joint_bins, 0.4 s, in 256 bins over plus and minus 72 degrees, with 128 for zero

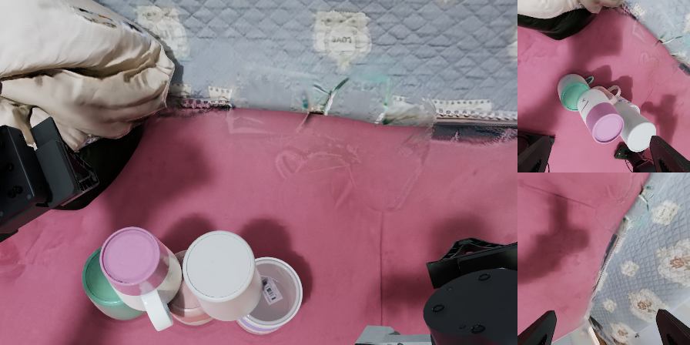R joints 37 54 73 -80 29 -83, 198 -205 299, 63 -14 -76, 74 41 54, 92. L joints -8 76 92 -87 11 -40, 244 183 304, 28 -24 -93, 45 -82 35, 92. Camera 108 -23 744, 38 4 -92, 9 -100 0

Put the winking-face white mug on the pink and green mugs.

128 128 128 128 128 128 255 128 129 129 127 128 128 255
